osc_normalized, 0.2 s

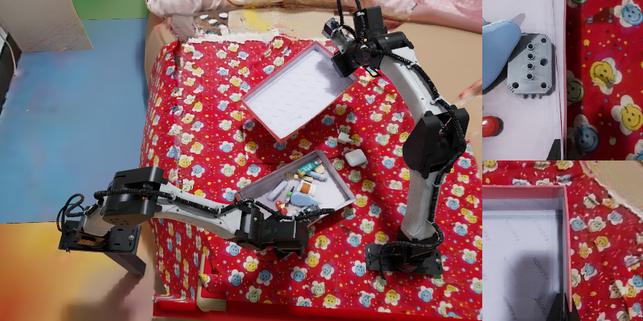R 508 -212 178, 50 29 -81, 67 -73 16, 2. L 34 -108 47, 31 -49 -81, -84 -54 1, 4. Camera -249 13 1023, 45 3 -89, 7 -100 1

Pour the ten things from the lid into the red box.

[0.005, -0.082, -0.235, 0.036, 0.074, -0.131, 0.99, -0.006, -0.001, -0.002, 0.000, 0.000, 0.000, 1.00]
